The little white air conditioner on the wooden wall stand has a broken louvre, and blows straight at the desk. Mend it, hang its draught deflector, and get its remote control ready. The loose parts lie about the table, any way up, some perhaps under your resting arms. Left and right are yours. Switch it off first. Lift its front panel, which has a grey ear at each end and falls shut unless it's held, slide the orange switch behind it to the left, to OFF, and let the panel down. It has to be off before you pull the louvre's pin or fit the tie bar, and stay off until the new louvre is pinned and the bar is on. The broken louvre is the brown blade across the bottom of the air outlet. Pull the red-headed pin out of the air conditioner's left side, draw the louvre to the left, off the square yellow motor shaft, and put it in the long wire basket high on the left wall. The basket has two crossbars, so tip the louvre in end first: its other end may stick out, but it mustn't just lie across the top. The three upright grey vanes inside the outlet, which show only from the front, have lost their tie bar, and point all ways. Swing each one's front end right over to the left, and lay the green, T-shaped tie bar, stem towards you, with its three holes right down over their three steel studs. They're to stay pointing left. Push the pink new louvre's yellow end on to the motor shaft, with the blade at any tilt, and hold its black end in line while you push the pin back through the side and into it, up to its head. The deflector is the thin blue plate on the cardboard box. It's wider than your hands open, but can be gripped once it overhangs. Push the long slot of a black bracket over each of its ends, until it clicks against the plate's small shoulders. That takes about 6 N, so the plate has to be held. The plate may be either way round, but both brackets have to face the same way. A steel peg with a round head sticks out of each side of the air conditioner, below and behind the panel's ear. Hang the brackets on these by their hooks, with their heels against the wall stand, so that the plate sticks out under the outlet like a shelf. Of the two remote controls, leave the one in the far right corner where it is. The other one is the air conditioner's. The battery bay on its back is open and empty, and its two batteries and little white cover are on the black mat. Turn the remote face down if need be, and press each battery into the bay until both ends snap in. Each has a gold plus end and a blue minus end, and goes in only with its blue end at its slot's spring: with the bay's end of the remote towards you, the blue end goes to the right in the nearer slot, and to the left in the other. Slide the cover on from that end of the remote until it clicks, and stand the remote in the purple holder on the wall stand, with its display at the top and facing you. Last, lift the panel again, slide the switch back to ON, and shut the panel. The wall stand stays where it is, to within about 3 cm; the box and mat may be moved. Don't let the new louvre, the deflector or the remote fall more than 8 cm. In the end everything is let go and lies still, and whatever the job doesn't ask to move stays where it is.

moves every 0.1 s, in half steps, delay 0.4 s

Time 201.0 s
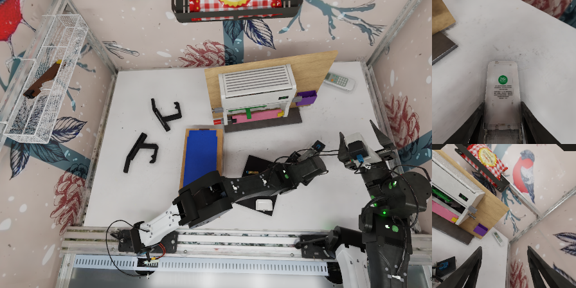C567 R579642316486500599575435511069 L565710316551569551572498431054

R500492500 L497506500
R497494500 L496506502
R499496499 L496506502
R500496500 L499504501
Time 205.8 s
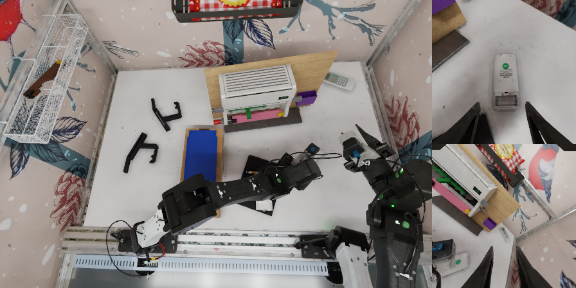C567 R576647316476520595568433531035 L554701309549572549572499430070

R475540482477478501500 L448430497496502490500
R474538481479476502500 L446440493496504490500
R473540479477476503500 L437448487496506493500
R470544480476472505500 L419448484494506494500
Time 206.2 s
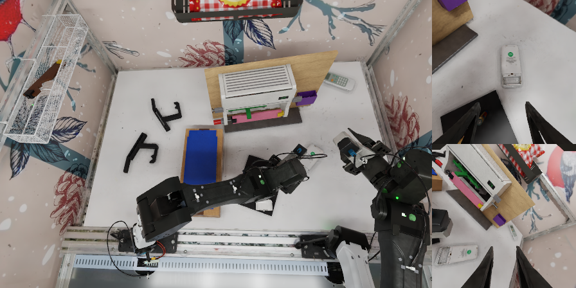C567 R574653315467535588561437548035 L542692305551573545571495429070

R474536481480478506500 L443444490497504492500
R473536479479476508500 L443442490498504490500
R471534478480474509500 L437452485498506493500
R470538477476472511500 L417458479497506494500
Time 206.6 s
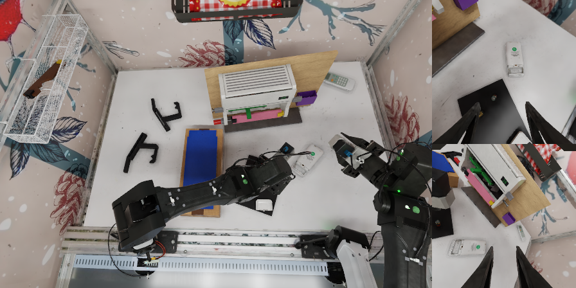C567 R572658314461543582556441558035 L532689303551575542570492429070

R474534478482476510500 L437458487498504493500
R471534475482476513500 L439456486498504493500
R468532475481474515500 L436462483500506494500
R464536474478470518500 L417468477497506497500
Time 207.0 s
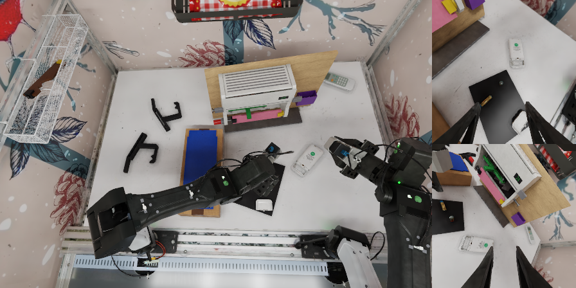C567 R570663313454550573550447568035 L522684300553575540568489428070

R468524475485476516500 L436468483498506496500
R465530473482476519500 L439466483500506494500
R464530471482474522500 L433474478500506497500
R460534470479470525500 L416478472500506500500
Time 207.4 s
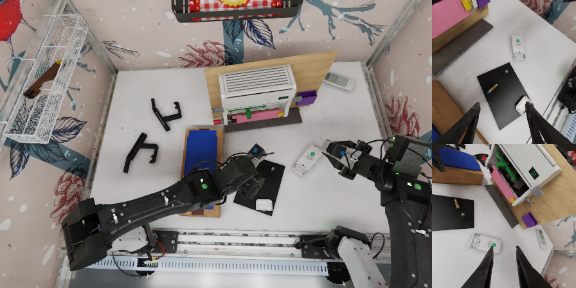C567 R567668312446555563544455577035 L512680297555574538567487427070

R463524473484476523500 L436476480501506499500
R462526470482476525500 L437472482503508497500
R461526466482476527500 L430476481503508500500
R457540464477474533500 L416476475501508501500
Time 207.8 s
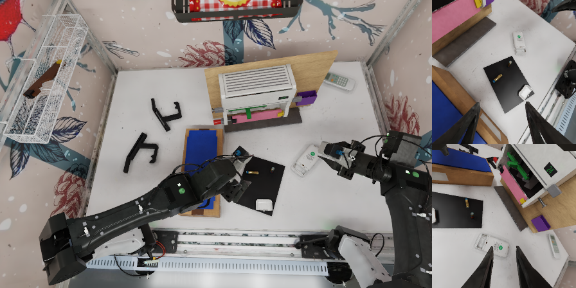C567 R565673311438558553538463585035 L501677294557574537566486426070

R461528466480480530500 L437476479503508500500
R459524464482482533500 L443470484507512501500
R455526463481482537500 L439468489509514503500
R454536462476480540500 L429458490511514503500
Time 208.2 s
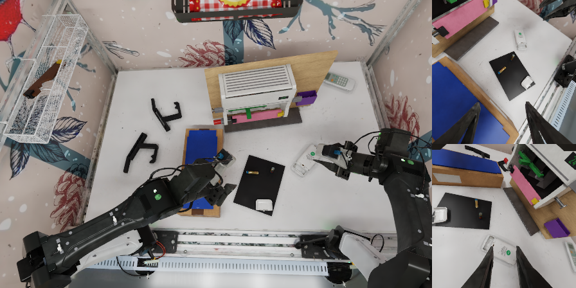C567 R563681310429557541531474591035 L489672291558572538565486425070

R448548456473480546500 L438448507517520502500
R445552453473480552500 L454446522520528502500
R439550453474486553500 L478460543521532498500
R441540458477492550500 L501478545521534495500
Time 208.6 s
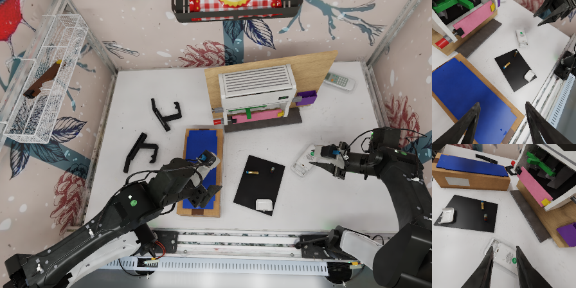C567 R560685310422553533526479594035 L480669291558571540564490424070

R452516466485498539500 L515486528517530494500
R456506477491500533500 L522482523515526490500
R456502483491502527500 L520482525517520488500
R458506480487502526500 L516480524515516487500
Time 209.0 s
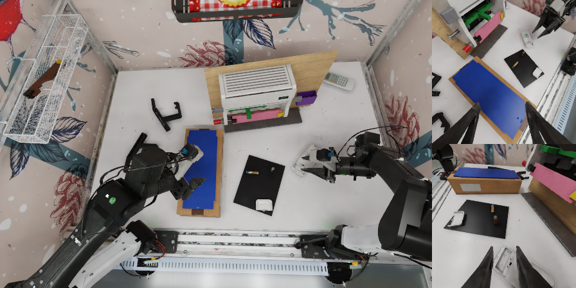C567 R554695307412543520520494598035 L472665297559570540560496420070

R463504481484504523500 L515484522514514488500
R468502484484504520500 L512486520511512488500
R468502478484504520500 L510486518510510490500
R475496477485502519500 L510486512510508490500
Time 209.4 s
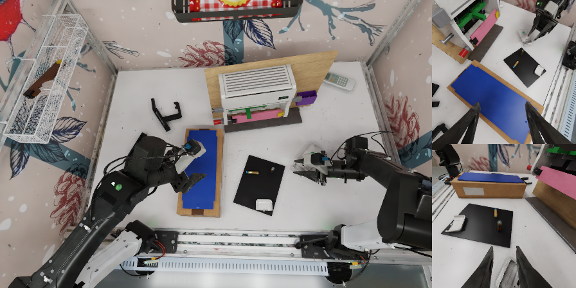C567 R549698306409537519518492598035 L473667301563569537552498415070

R477496475485502516500 L510484510510506493500
R477496478485502516500 L509482505510506493500
R475500474485500516500 L507480507507504493500
R482498472485500516500 L507480504507504493500
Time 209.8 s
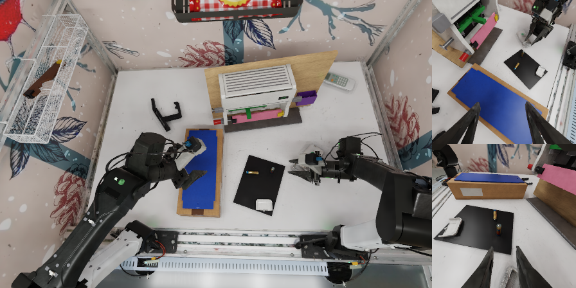C567 R546700307409536521519493598035 L474668303565567536550498413070

R488492475488500516500 L507480504507504493500
R489494471485500516500 L507480504507504493500
R488494469485500516500 L507480504507504493500
R489494468485500516500 L507480504507504493500
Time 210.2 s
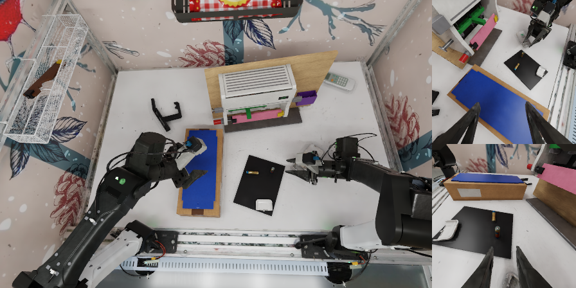C567 R545700309409535521520493598035 L474668303565567536550498413070

R489494465485498516500 L507480504507504493500
R488494464483498515500 L507482504506504494500
R488494464483498515500 L504484504507502496500
R489494465485498516500 L502488504
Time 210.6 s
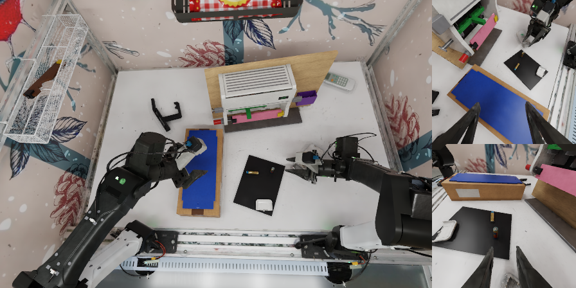C567 R545700310409535522521492597035 L474668303565567536549498413070

R489494465485498516500 L500488503
R489494465485498516500 L499490501
R489494465485498516500 L499492501
R488494466485498516500 L500492500
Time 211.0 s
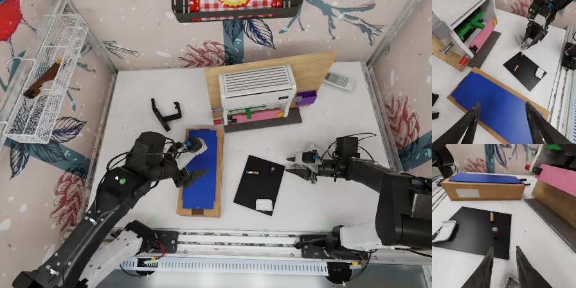C567 R545700310409535522521492597035 L475667304567565536548499412070

R489496468486498514500 L500492500
R491494478490498510500 L499492501
R494494483492500509500 L499492501
R495496485493500507500 L500492500
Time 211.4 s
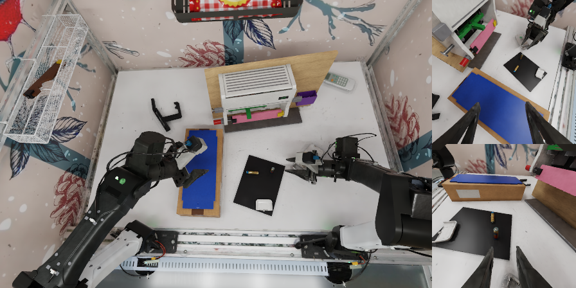C567 R544700308408533521521494598035 L475666304567565536548499412070

R497496486492500506500 L500492500
R495496487494500506500 L499492501
R495494487494500506500 L500492500
R497494489494500506500 L500492500
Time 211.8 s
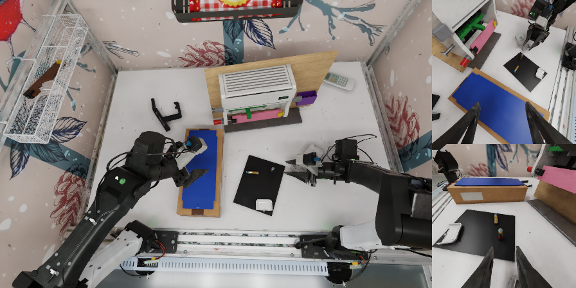C567 R544700307408532521520496598035 L475666304567565536548499412070

R496496490494500506500 L499492501
R496496490494500506500 L499492501
R496496490494500506500 L500492500
R497496489494500506500 L500492500
R497496489494500506500 L500492500
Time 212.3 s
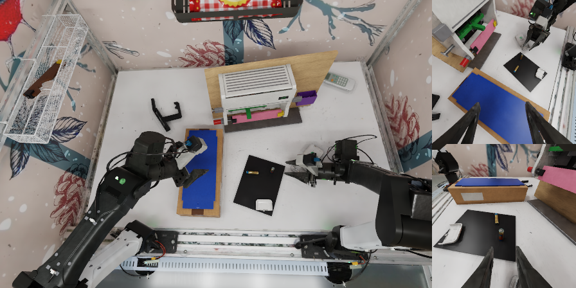C567 R544700307408532521521496598035 L475666304567565536548499412070

R497496489494500506500 L499492501
R496496490494500506500 L499492501
R483506489492498506500 L500492500
R470516488490498507500 L499492501
R470516488492498506500 L500494500
R472518495492500506500 L500494500
R476516505494502503500 L500494500
R480516503494502503500 L500494500
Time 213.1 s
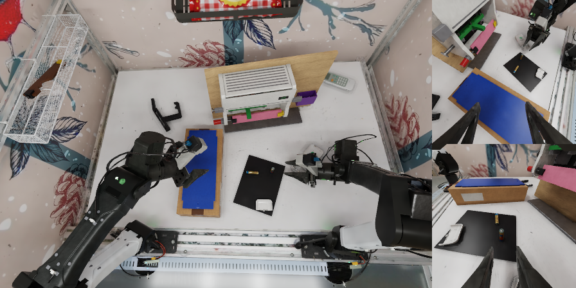C567 R542700306407532519520498598035 L475666304567565536548499412070

R483514506 L499494501
R486516509499504499500 L500496500
R489516506 L500496500
R490518504 L499496501
